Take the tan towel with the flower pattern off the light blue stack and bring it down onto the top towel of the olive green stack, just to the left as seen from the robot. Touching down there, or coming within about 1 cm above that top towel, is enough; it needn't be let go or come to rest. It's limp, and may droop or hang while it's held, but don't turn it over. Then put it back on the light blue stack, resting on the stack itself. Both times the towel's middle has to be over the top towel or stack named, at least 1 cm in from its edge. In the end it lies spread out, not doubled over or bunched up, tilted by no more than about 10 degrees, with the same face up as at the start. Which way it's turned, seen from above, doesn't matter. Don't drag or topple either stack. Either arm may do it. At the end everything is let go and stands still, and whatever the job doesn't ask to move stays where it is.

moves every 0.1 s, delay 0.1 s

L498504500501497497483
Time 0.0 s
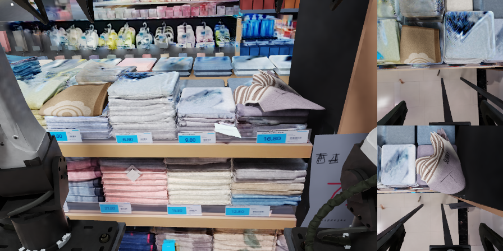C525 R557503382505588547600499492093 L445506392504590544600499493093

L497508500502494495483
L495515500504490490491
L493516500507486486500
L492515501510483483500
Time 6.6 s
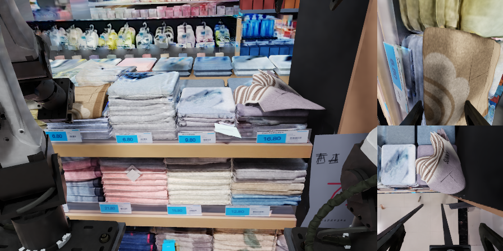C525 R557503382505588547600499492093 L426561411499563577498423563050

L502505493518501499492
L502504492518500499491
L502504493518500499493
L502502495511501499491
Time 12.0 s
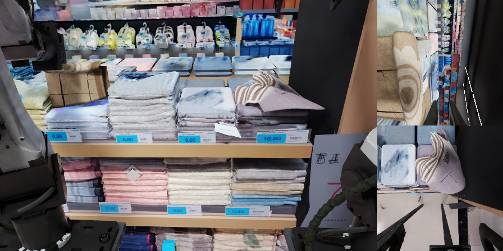C525 R557503382505588547600499492093 L422519426499518598500402518017

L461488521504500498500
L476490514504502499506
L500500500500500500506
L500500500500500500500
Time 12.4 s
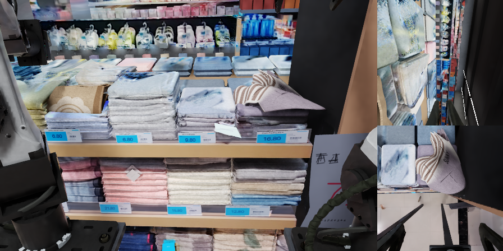C525 R557503382505588547600499492093 L411521430496519598498402519011

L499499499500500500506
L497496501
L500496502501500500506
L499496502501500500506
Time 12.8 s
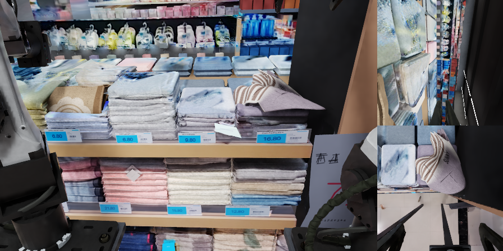C525 R557503382505588547600499492093 L412521430496520598498402519006

L499496502
L499496502501500500506
L499496502
L499496502501500500506
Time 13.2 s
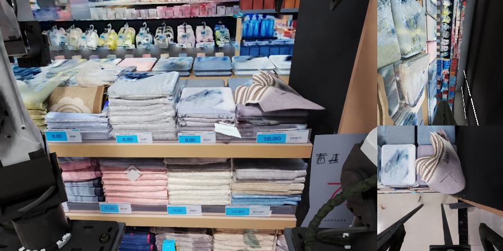C525 R557503382505588547600499492093 L412521430496520598498402519001

L499496502501500501506
L500497502
L500498501
hold
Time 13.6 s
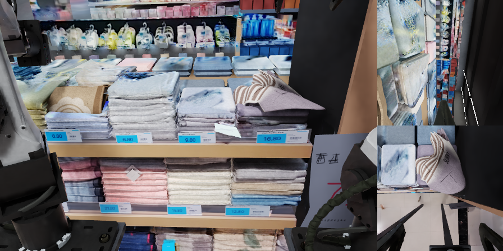C525 R557503382505588547600499492093 L411521430496519598498402519000

hold
L503501497497500500540
L505503494493500500540
L510506489486501500540
L513507483481501500540
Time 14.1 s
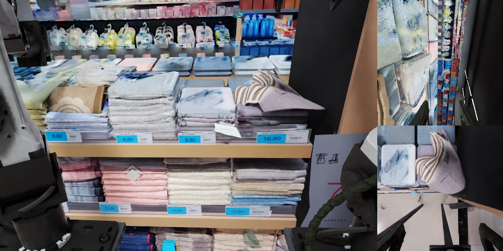C525 R557503382505588547600499492093 L411522430496525597497403525048

L517508479478501500532
L520514476475502499513
L521522474472502498500
L520527472470501498500
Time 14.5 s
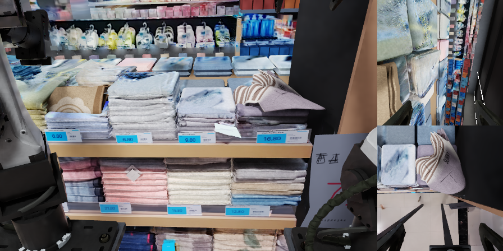C525 R557503382505588547600499492093 L415521426498542591498409542080

L521527470470501498500
L521525468470501498500
L520523467471501498500
L518521469473501499500
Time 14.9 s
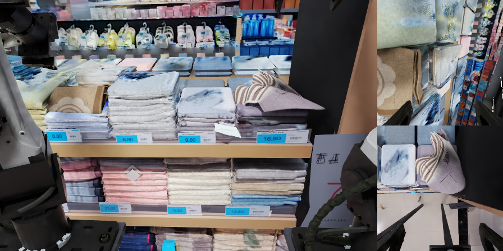C525 R557503382505588547600499492093 L420525421500563578498422563080

L515521472477501499500
L513522475479501498500
L511522477481500498500
L510519480482500498500
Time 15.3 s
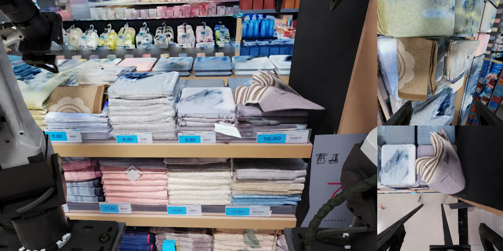C525 R557503382505588547600499492093 L424528416501575566499434575080

L510516481484501499500
L508513484487501499500
L508513483488500499500
L509512484487500499500
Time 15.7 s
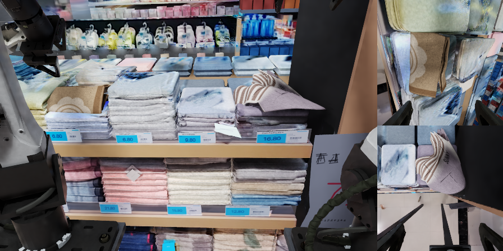C525 R557503382505588547600499492093 L425530413501581559499441581080

L508511486489500500500
L506509488491500500500
L504509488493500499500
L503508490494500499500
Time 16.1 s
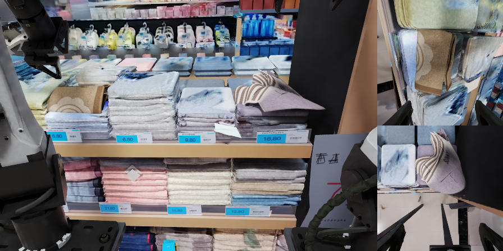C525 R557503382505588547600499492093 L427531412501584554499446584080

L503506491495500499500
L503506492496500499500
L502505493496500500500
L502504495
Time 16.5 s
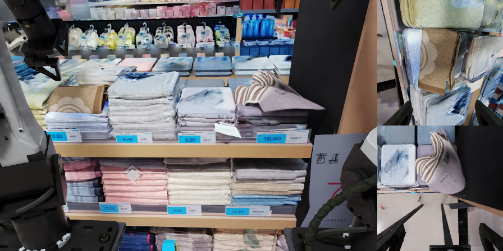C525 R557503382505588547600499492093 L427532411502586552499448586080

L502503497
L501501499
hold
hold
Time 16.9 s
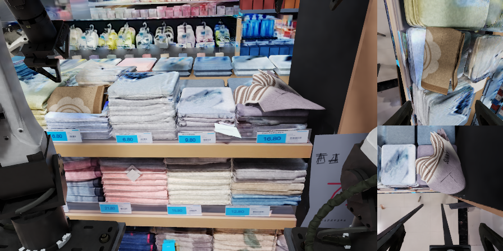C525 R557503382505588547600499492093 L427533410502586550499450587080

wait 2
L499511503501502500494
L498522506500504500494
L497536509500506499500
L496544512500508499500
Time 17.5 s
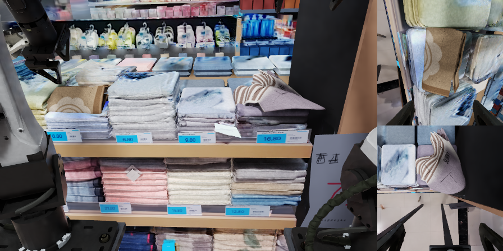C525 R557503382505588547600499492093 L427537411502587549502451587075

L497538512501508499500
L495533513503507499500
L494530513505506500500
L495530510504504500500
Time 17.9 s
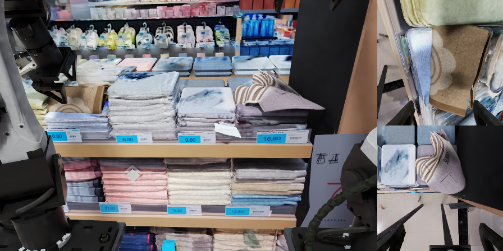C525 R557503382505588547600499492093 L427550413506588547508453588075

L497528506503503499500
L497521505504501499500
L497516505504501499500
L497515503503500499500
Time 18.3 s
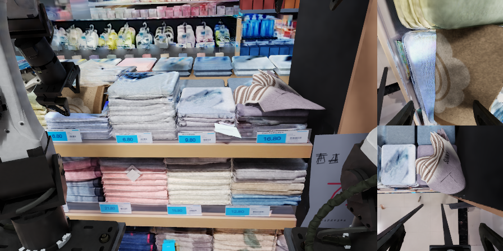C525 R557503382505588547600499492093 L427557414507588548511452587075

L498515502
L498513499
L498512497
L498510495508500497489
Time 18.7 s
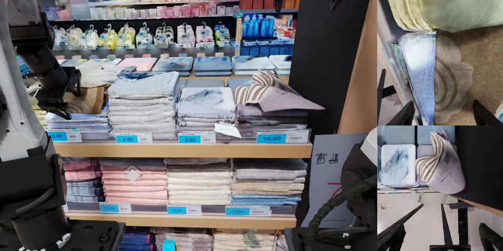C525 R557503382505588547600499492093 L426560415507587549511450586075

L499510494515500496489
L499507491520500496488
L499504492522500496493
L499501494523500496489
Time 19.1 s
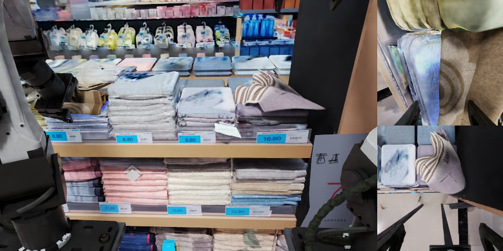C525 R557503382505588547600499492093 L426562413509577564510436576058

L500501494524500496492
L500499494524500495489
L500498493524500495493
L500496493525500495492
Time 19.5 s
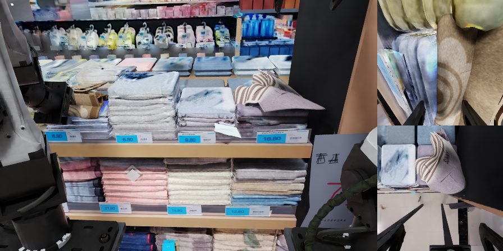C525 R557503382505588547600499492093 L426562411511559580508419558045

L501496492525500495495
L501496495518500496500
L501496496511500497500
L501496498505500497500
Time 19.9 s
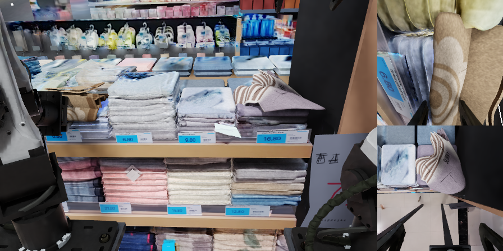C525 R557503382505588547600499492093 L426562409512543590506410542041

L501497497503500497500
L501498497503500498500
L501498497503501498500
L500499498
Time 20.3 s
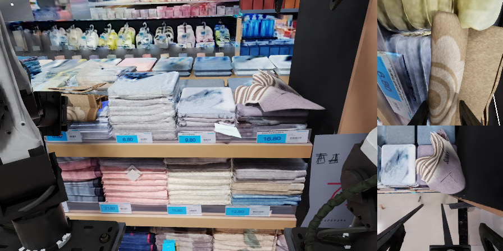C525 R557503382505588547600499492093 L426561409512541590505409541041

L501499499
hold
hold
hold
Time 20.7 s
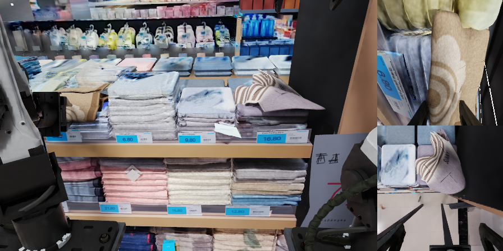C525 R557503382505588547600499492093 L426561409513540591504408540041

hold
hold
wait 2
L499499499492501501512
L498498499484502502512
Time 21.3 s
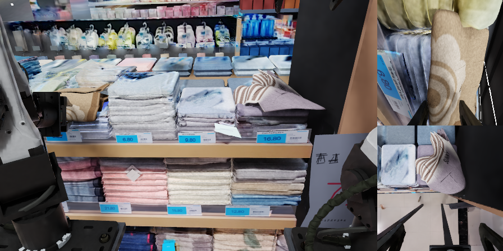C525 R557503382505588547600499492093 L426562409513541590503409541046

L498496502478502503510
L498498503475501505500
L501512498474500503496
L504519494476500502495
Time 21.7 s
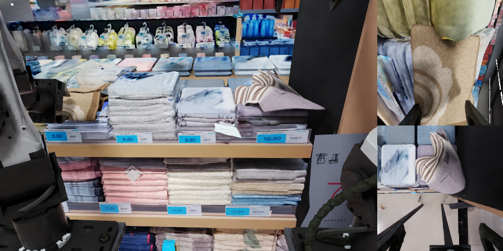C525 R557503382505588547600499492093 L424558412513556582507417555053

L503518492482500502495
L502516493486499502500
L501512492498499501491
L500507493509500500492
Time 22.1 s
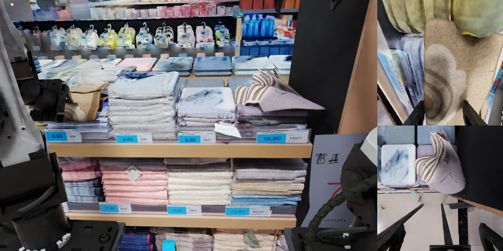C525 R557503382505588547600499492093 L425561410513564576507424564046

L500506490516500499493
L501505488519500497500
L501504491514500497500
L500503496510500497500
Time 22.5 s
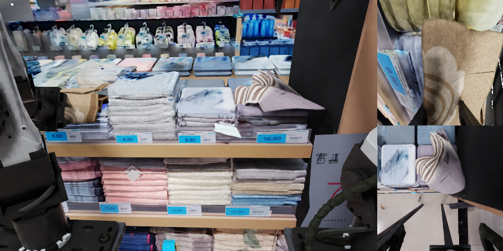C525 R557503382505588547600499492093 L425562407514548587507412548039

L500502499506500498500
L500502499504499498500
hold
L500502499
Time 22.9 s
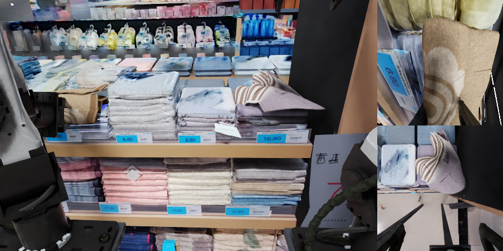C525 R557503382505588547600499492093 L426562407514542589506409542039

L499503500
L499503499
L499503499
L499503499
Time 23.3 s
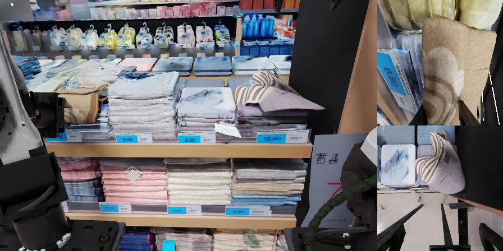C525 R557503382505588547600499492093 L426562407514542590505409542039

L499503499
L499502499
L499502499
L499502499
L500502499
L500502499
L500502499
L500502499
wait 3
L501499500502498500494
L501497500505496499494
L501495500508496499488
L500493502509497499490
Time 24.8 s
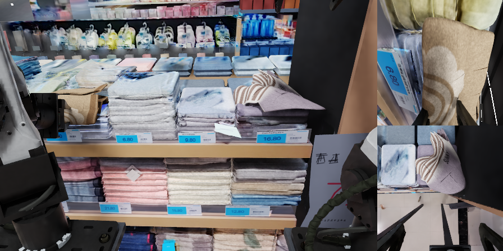C525 R557503382505588547600499492093 L425561407512539591503408539030

L499490503507499500488
L500488504504500500488
L501489504503500501488
L501490504503501501488
